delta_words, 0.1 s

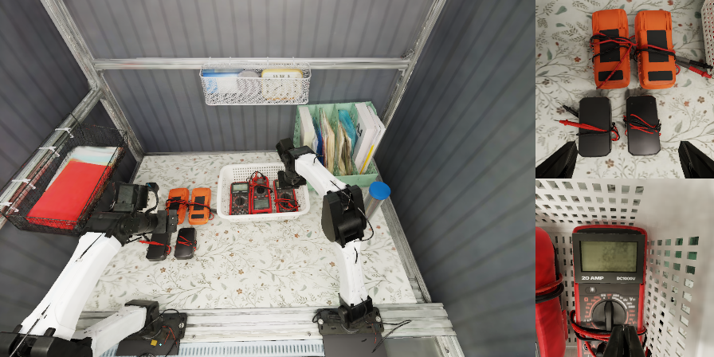R 88 773 585, 1 96 27, 100 -4 9, 0. L -347 689 381, -1 86 51, 100 0 3, 85. Camera 873, 0 78 63, 100 0 0

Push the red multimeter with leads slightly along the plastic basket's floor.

R right 4 down 20 near 5 tipnear 2 tipright 2 L right 0 tipaway 0 open 1
